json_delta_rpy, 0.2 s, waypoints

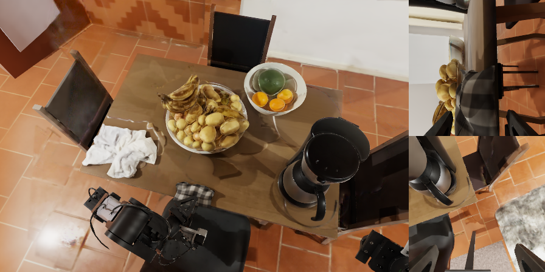R 277 -355 313, 47 0 -88, 0 -100 -1, 92. L 181 98 8, 97 -16 -18, -19 -6 -98, 65. Camera 21 -54 934, 38 26 -89, 57 -82 0

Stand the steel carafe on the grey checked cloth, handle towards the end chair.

{"right": {"position": {"x": 0.0, "y": 0.0, "z": 0.2}}, "left": {"position": {"x": 2.5, "y": 4.2, "z": 10.1}, "rotation": {"roll": 1.8, "pitch": -3.6, "yaw": 2.3}}}
